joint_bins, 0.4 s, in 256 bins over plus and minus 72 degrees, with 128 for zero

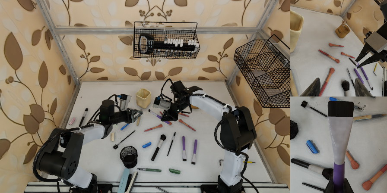R joints 26 111 89 -55 -31 -43, 334 -43 126, -5 56 -82, 95 -21 -21, 13. L joints -15 87 37 27 43 -23, 351 93 161, 48 -83 -29, -59 -55 59, 51. Camera -141 44 857, 66 1 -75, 1 -100 -1

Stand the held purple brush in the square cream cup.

123 134 122 135 104 122 0 126 131 133 129 137 129 138
